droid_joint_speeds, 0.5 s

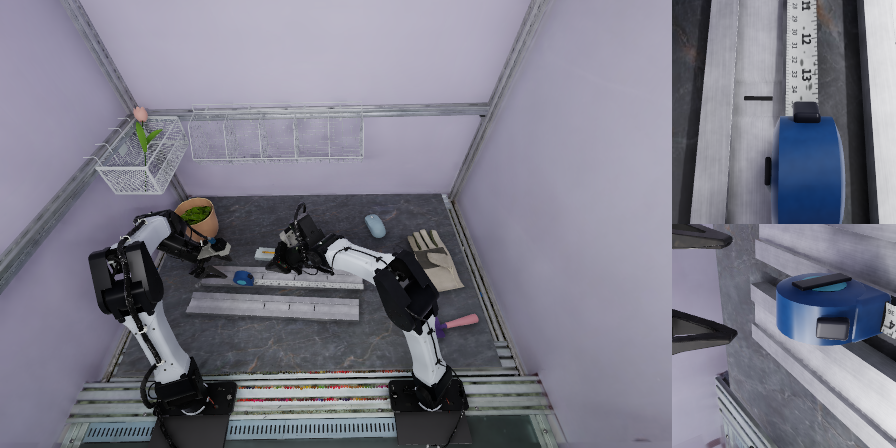R joints 43 117 87 -14 -39 60, 317 135 143, -1 85 -53, -1 -53 -85, 0. L joints 15 116 89 -79 41 114, 341 281 103, -3 -70 -72, -100 4 1, 60. Camera -123 -58 877, 63 -1 -77, -1 -100 0

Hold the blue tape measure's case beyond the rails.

[0.03, 0.07, 0.04, 0.04, 0.03, 0.02, 1.00, 0.00, 0.01, -0.02, 0.03, -0.01, 0.01, 0.35]
